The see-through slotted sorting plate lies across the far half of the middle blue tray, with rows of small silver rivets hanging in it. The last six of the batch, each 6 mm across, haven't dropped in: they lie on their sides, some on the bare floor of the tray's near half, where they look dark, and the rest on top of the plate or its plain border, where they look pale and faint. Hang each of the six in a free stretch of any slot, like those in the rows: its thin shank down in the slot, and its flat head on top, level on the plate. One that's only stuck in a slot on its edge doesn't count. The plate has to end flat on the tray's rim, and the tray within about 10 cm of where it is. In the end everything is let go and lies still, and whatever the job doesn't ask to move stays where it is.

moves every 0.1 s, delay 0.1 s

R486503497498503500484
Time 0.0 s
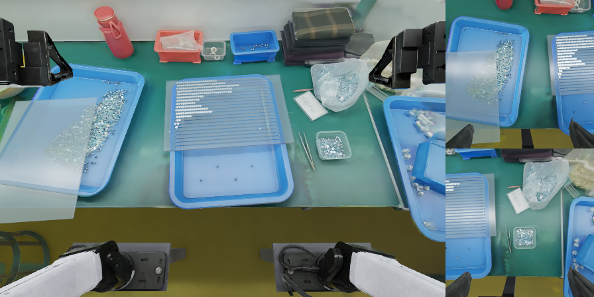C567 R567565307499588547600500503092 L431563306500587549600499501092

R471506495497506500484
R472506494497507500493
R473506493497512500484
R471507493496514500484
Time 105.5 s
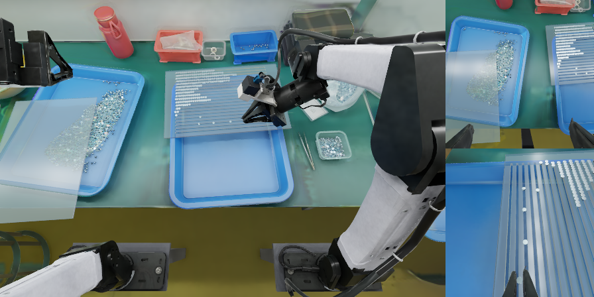C567 R513626325423563491492503600005 L430563306500587549600499501092

R501489508503500505500
R501488507503501505500
R501486508503501505500
R501486507502501505500
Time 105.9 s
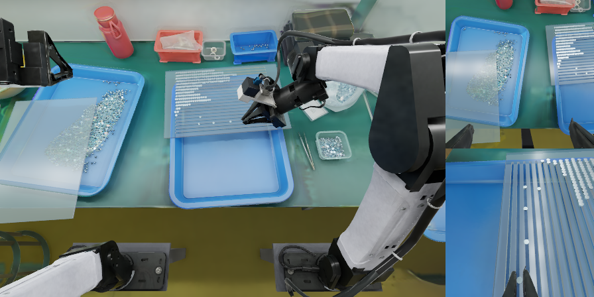C567 R513627325423563491491504600005 L430563306500587549600499501092

R501486507503501505500
R501486508503501505500
R501487508503501504500
R500489507503500503500
R499492504
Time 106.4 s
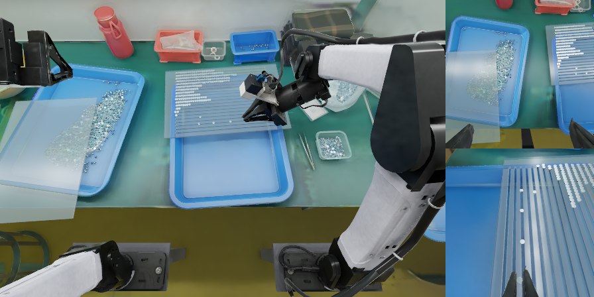C567 R513625326420560493492502600005 L430563306500587549600499501092

R499495502
R500497500
hold
hold
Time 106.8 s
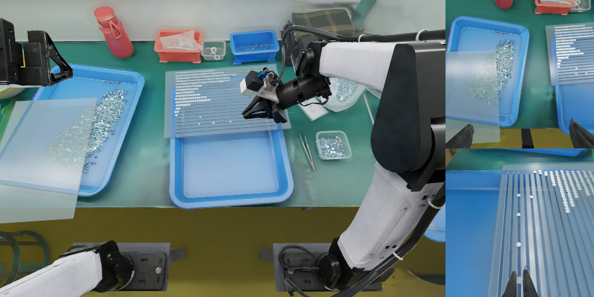C567 R513624327420559493492501600005 L430563306500587549600499501092

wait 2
R500502500
R500504500
R500506500
R500508499
R500510498
R500512498
R501512497
R501512495
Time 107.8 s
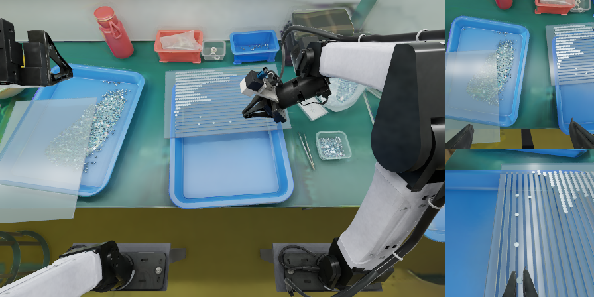C567 R513624328420559494492499600005 L430563306500587549600499501092

R501512495
R501512495
R501512495
R501512495
R501512494
R501510494
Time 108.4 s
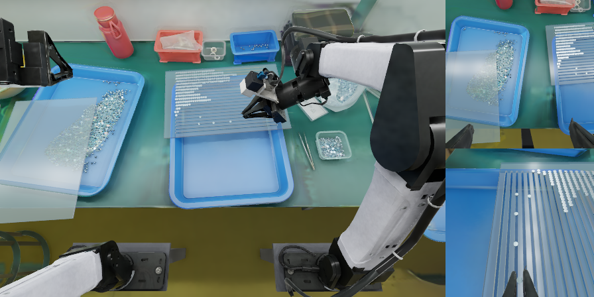C567 R513625327420559493492500600005 L430563306500587549600499501092

R500506497
R500502499
hold
hold
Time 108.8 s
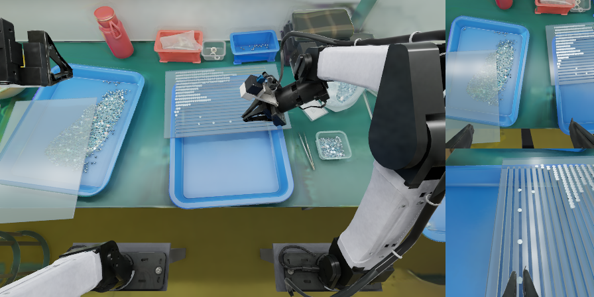C567 R513626326420559492492501600005 L430563306500587549600499501092

R500501500500500500514
R500501500500500500510
hold
hold
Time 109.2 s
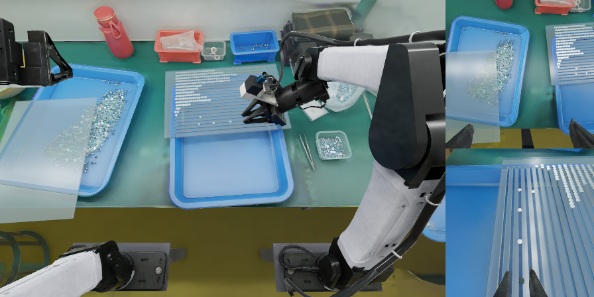C567 R513627326420559492492501600015 L430563306500587549600499501092

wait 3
R499486506503500500500
R497473513505500500500
R495468514506507499500
R494464516506513498500
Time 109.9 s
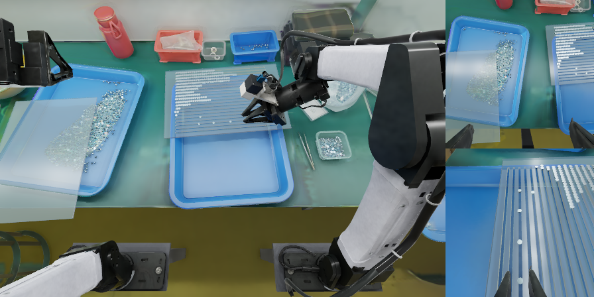C567 R513625328420559494493500600015 L430563306500587549600499501092

R494465513502520497513
R491470510498524496513
R489477512494526496519
R489482513491528496513
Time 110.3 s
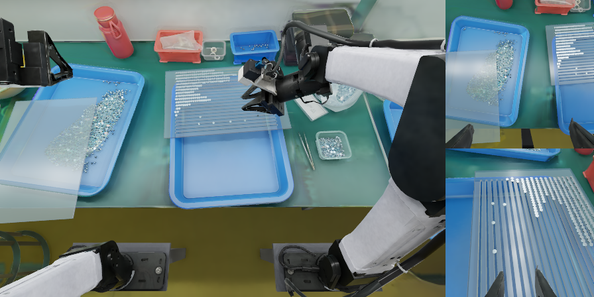C567 R511618334422561515512492599034 L430563306500587549600499501092

R490482517492530496519
R490482519493530496514
R490480524494531497520
R490478528495531498514
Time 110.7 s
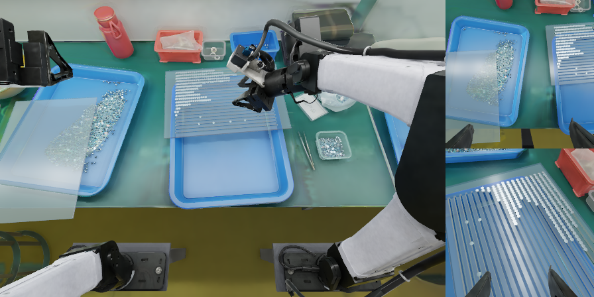C567 R507616340431566531538496593060 L430563306500587549600499501092

R490482531495531497519
R489482536496531497513
R489481541498531497506
R490486539498531498500
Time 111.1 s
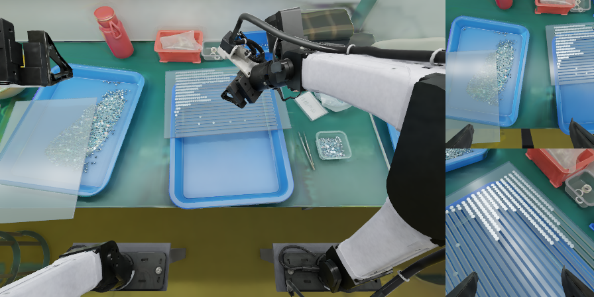C567 R503615348444571543561500579079 L430563306500587549600499501092

R491488536498532498500
R491486535498532498500
R491484534498532498500
R492484532498532499500
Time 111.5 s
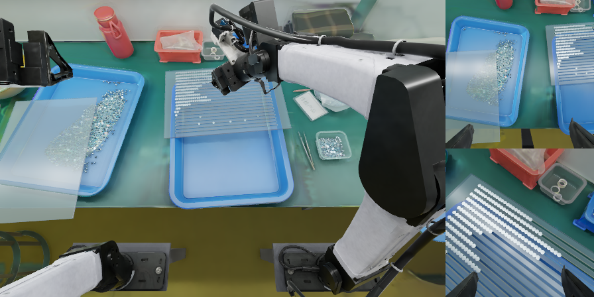C567 R500616356460576551580501560079 L430563306500587549600499501092

R493485531499532499500
R494485529500531499500
R495486526500531500500
R495486524500531500500
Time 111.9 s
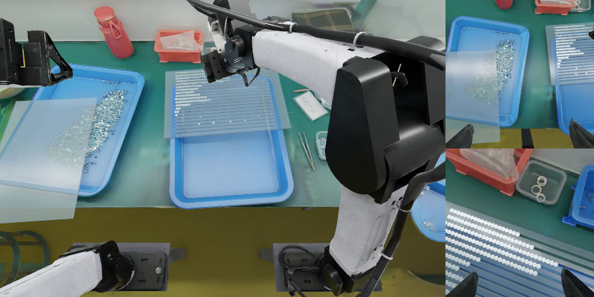C567 R498617362476581554592501540079 L430563306500587549600499501092

R496485521501528501500
R496485518503526501500
R496490523504520501500
R496496530505515501500
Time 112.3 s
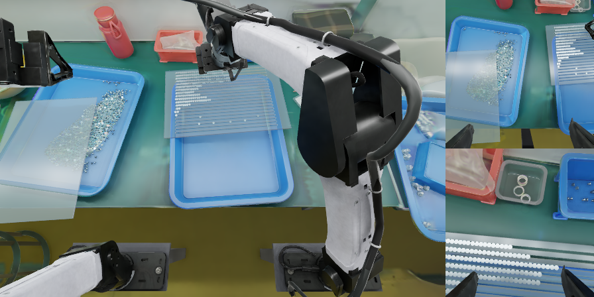C567 R496618368492584554599501514079 L430563306500587549600499501092

R496499531505509501500
R498498527504506500500
R500495524504505500500
R500492524505504500500
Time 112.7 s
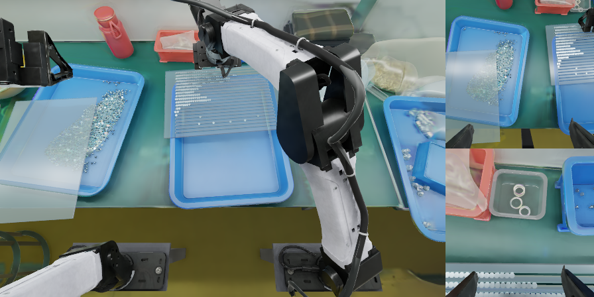C567 R494624375494584555600501510079 L430563306500587549600499501092

R503496520504504500500
R504500515503504499500
R504501511502503499500
R503496509503503499500
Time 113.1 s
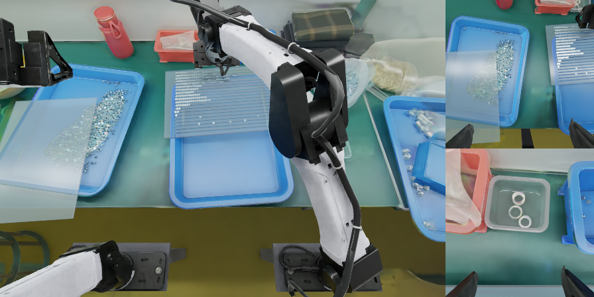C567 R494628378495584554600501508079 L430563306500587549600499501092

R503493509503503499500
R503491509504502499500
R503494508503502499500
R503496508503502499500
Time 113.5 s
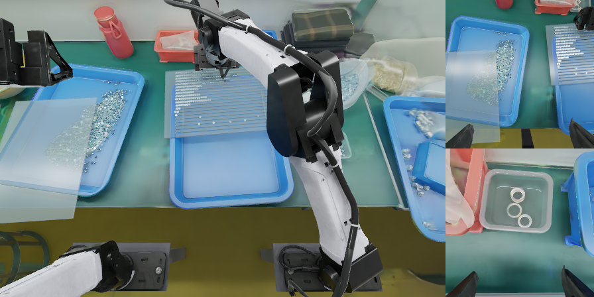C567 R494629378495584554600500508079 L430563306500587549600499501092

R503499508503502499500
R503500507503502499500
R504499506502502499500
R503498504502502498500
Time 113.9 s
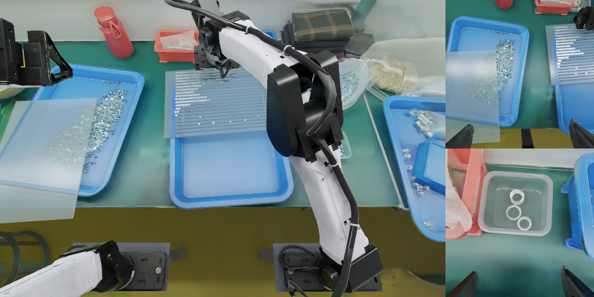C567 R494630379495584554600501508079 L430563306500587549600499501092

R503498504502502498500
R503498504502502498500
R503498504502502498500
R503498504
R503498504
R502498503
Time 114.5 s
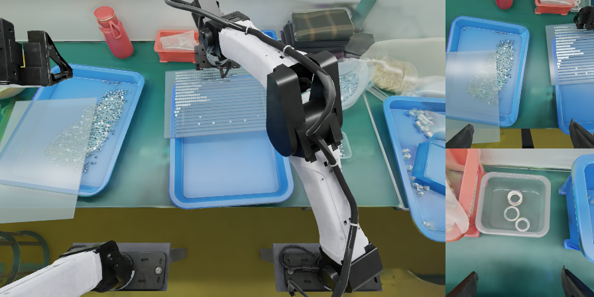C567 R495630380497583555600499507079 L430563306500587549600499501092

R500497502
R500497502
R499497501
R499496500
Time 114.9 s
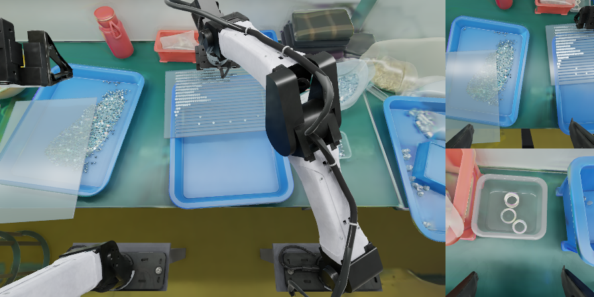C567 R495631380498583556600498506079 L430563306500587549600499501092

R499496500
R499497500
R499497500
R499497500
R499497500
R499497500
R499497500
R499497500
R499497500
R499497500
R499497500
R499497500
R499497500
R500502494499500500500
R502507487497500500500
R502507483
R503507480497500499500
R504507478496499498500
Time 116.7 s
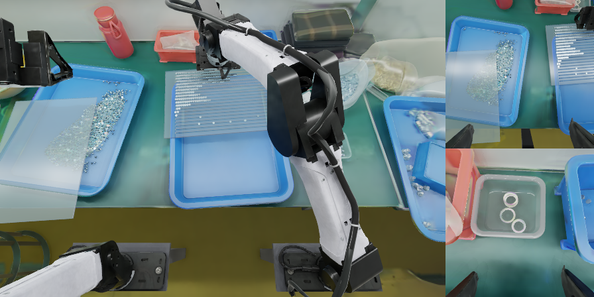C567 R496630379498582557600499505079 L430563306500587549600499501092

R504508477496499498500
R503509476496499498500
R502511475496499498500
R501511474495499498500
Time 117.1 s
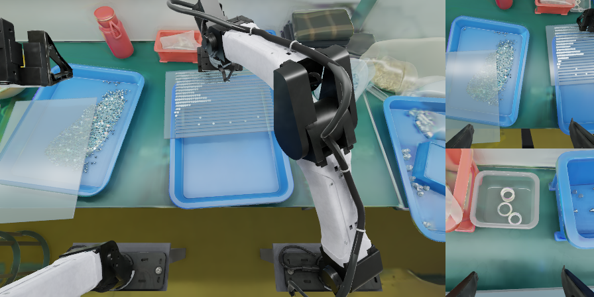C567 R497629376497582558600500505079 L430563306500587549600499501092

R500512472495499497500
R499513471495499497500
R499514471495499497500
R498515475495498497500
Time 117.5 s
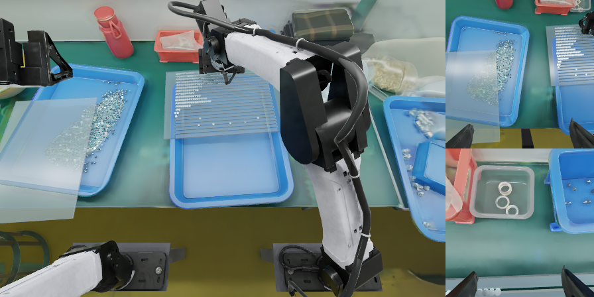C567 R498628373498582557600500504079 L430563306500587549600499501092

R496510483496498498500
R494505487497497498500
R494505487497497498500
R494505488498497498500
R494505488498497498500
R494506487497497498500
R494506487497497498500
R494505487497497498500
R494505488498497498500
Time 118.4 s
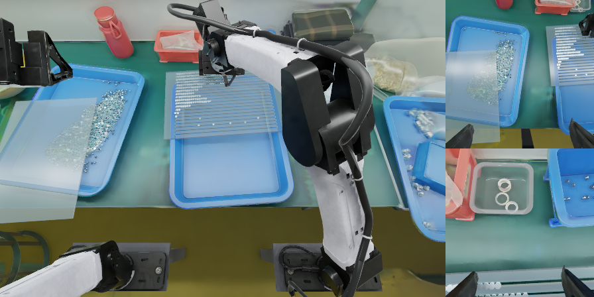C567 R498627372498581558600500503079 L430563306500587549600499501092

R495505489498497499500
R498506492498498499500
R500507496
R501507497
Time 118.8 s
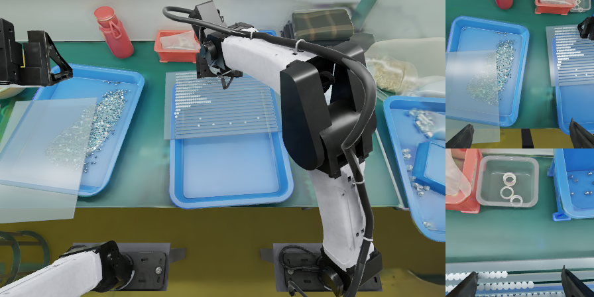C567 R497627370498582558600499504079 L430563306500587549600499501092

R501506498
R501506498
R501505499
R501505499
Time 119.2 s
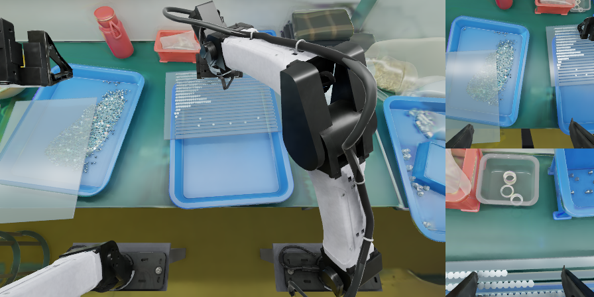C567 R497627370498582557600499505079 L430563306500587549600499501092

R501505499
R501505499
R500491498500500501500
R500477497502500501500
R500470493502500502500
R500464490503500503500
R499463482500500503500
R502462474496502503500
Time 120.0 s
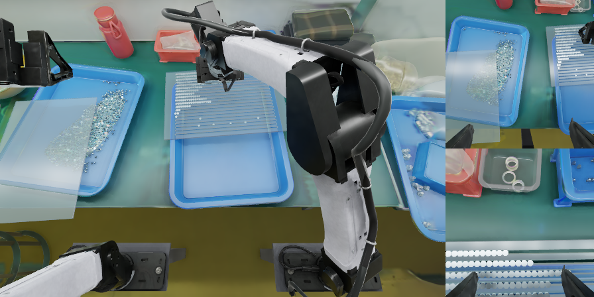C567 R497626362498586551600498508079 L430563306500587549600499501092

R501464482498502503500
R499468482499503505500
R501474476496504504500
R502476472495505504500
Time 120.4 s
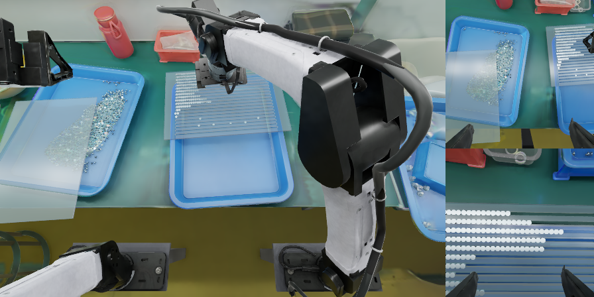C567 R499622351498592540599497511079 L430563306500587549600499501092

R499477476495505504500
R499480478494505504500
R499491487497505503500
R498497497500505503500
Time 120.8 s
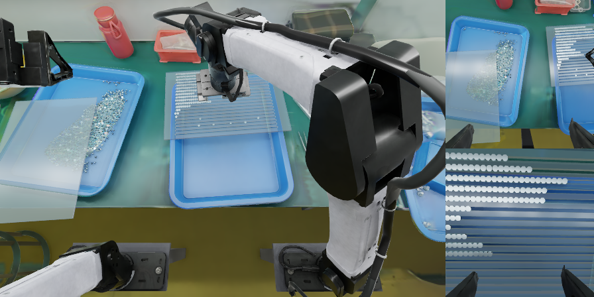C567 R499622340500596527599498511079 L430563306500587549600499501092

R499500502502505503500
R499499505503505503500
R499499507504504502500
R498497509505504502500
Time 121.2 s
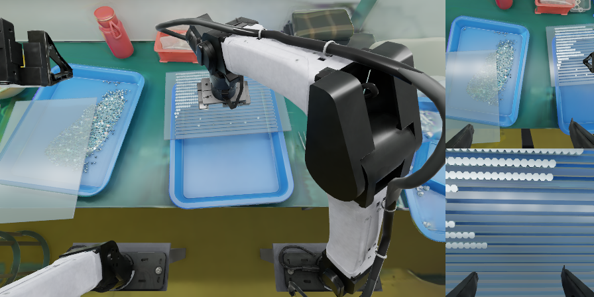C567 R500627336500597523599498510079 L430563306500587549600499501092

R498496511505504502500
R498496511505504502500
R498496512506504502500
R498497512505504502500
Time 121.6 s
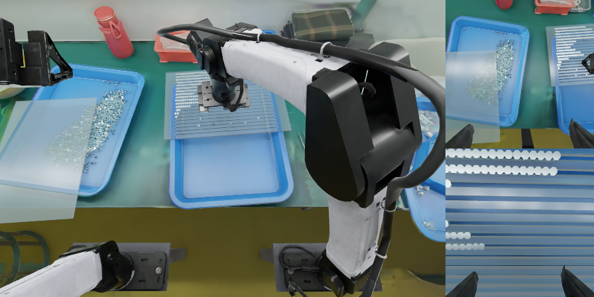C567 R500628336500597523599498510079 L430563306500587549600499501092

R498499512505504502500
R499501511504504501500
R499501510504504501500
R499500510504504501500
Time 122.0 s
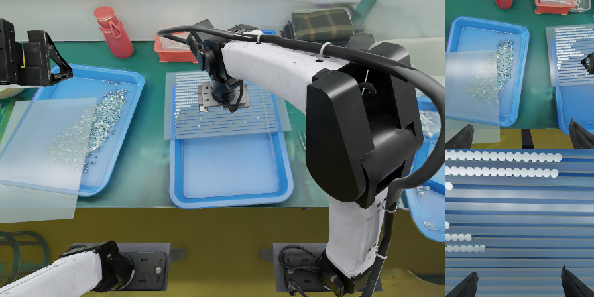C567 R499628337499597524599498510079 L430563306500587549600499501092

R499500510504504501500
R499500510504504501500
R499500510504504501500
R499500510504504501500
R499500510504504501500
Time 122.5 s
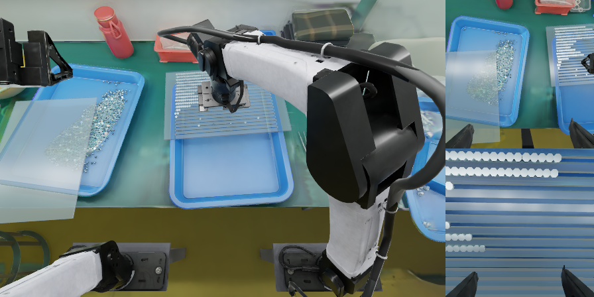C567 R499628337499597524599499510079 L430563306500587549600499501092

R499500510504504501500
R499500505503504501500
R500500500503504501500
R500500497503504501500
R500500493502504500500
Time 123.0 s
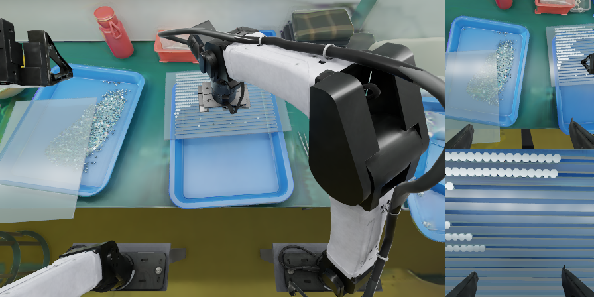C567 R499628337498596526599499510079 L430563306500587549600499501092

R501501491501504500500
R501501489501504500500
R501502488
R500503486
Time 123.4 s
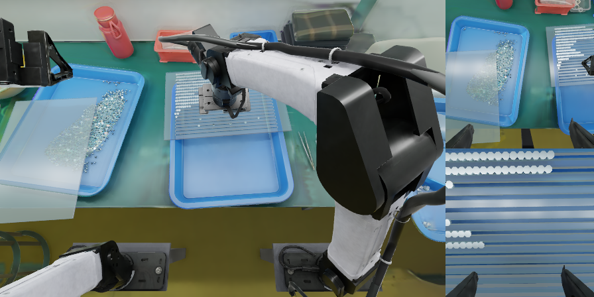C567 R500628334498596529600500508079 L430563306500587549600499501092

R500503488
R500502488
R500503489
R500504489
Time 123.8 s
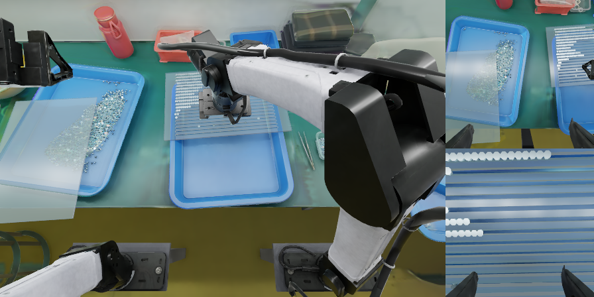C567 R500628332498595530600500507079 L430563306500587549600499501092

R500503490
R500503492
R500504492
R500505490
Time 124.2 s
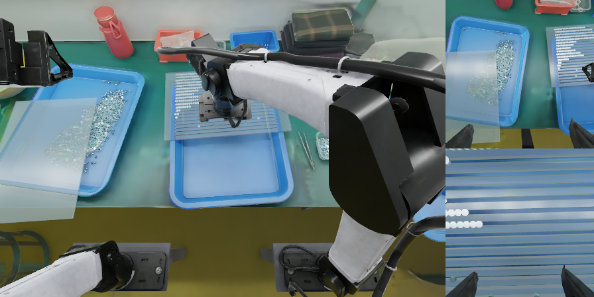C567 R500628330498595530600500506079 L430563306500587549600499501092

R500505490
R500505491
R499506493
R499507495
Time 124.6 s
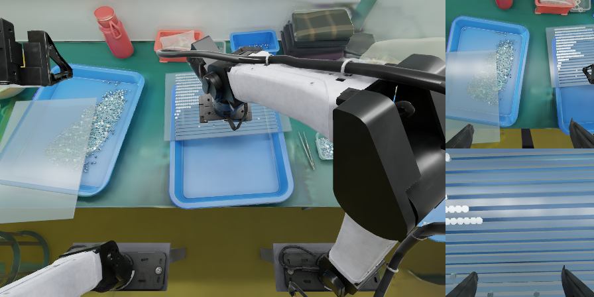C567 R500628329498595531600500506079 L430563306500587549600499501092

R500500500500500500500
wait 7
R497488506502500501500
R494475512503500502500
R494469520505500502500
R490463535509501504500
R490463549513502504500
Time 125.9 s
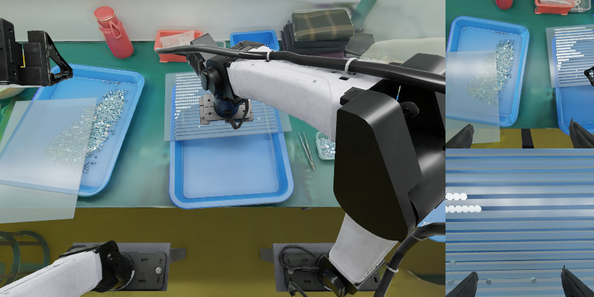C567 R500624328498596528600500509079 L430563306500587549600499501092

R493468557514503503500
R498474558514503502500
R502476561514504501500
R503476563515505500500
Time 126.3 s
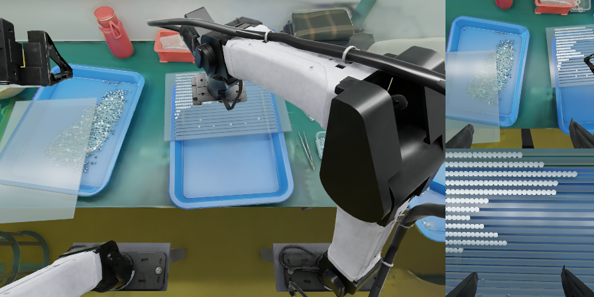C567 R496619340494593535599502511079 L430563306500587549600499501092

R503476564516505500500
R504480564517505500500
R505482566518505500500
R506483560517505500500
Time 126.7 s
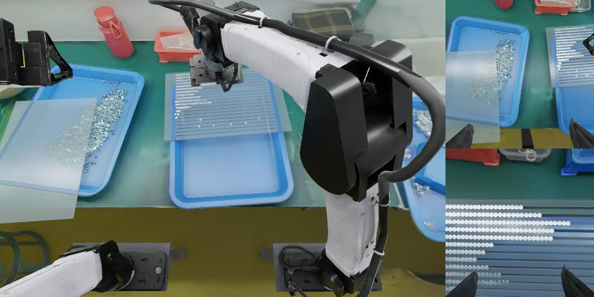C567 R494617355493589545599503511079 L430563306500587549600499501092

R507490557514505500500
R507496558512505500500
R507495548510505500500
R508494542509505500500
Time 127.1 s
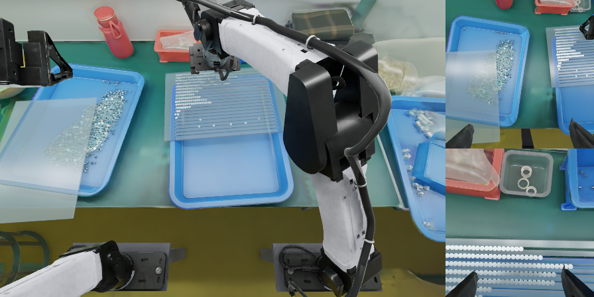C567 R493621367493587549599502511079 L430563306500587549600499501092

R507490541509505500500
R507490541508505501500
R510497538507505500500
R512505533506505500500
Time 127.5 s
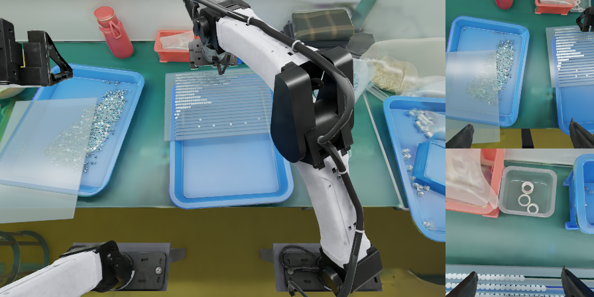C567 R492623373493586551599502511079 L430563306500587549600499501092

R512507528505505499500
R510505524505505500500
R510500523505505500500
R510497521506505501500
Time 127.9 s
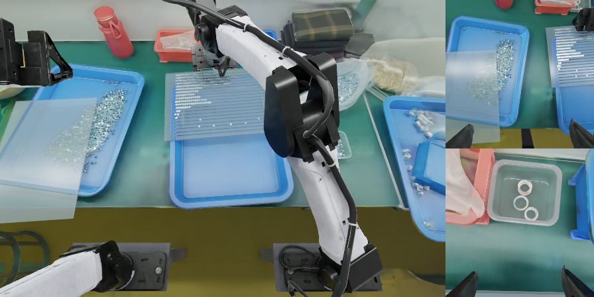C567 R492630376494587550599500511079 L430563306500587549600499501092

R511498520506505501500
R511499519505505500500
R512503517504505500500
R511505517504505500500
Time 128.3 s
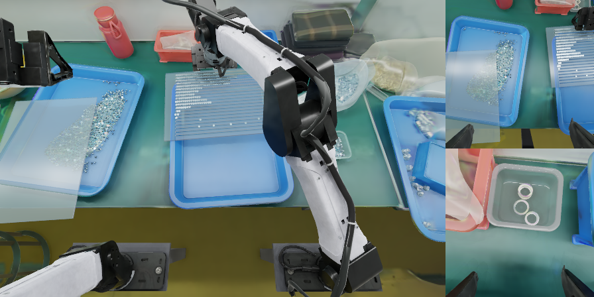C567 R492631377494586550599500511079 L430563306500587549600499501092

R511504517504505500500
R511505517504505500500
R511504516504505500500
R511504515504505500500
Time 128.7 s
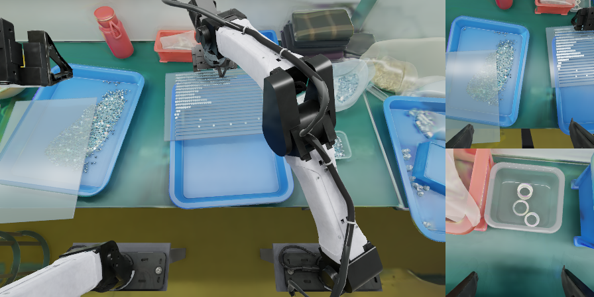C567 R492631378494586551599501511079 L430563306500587549600499501092

R511503515503505500500
R512503514503505499500
R511502514503505499500
R511501512503504499500
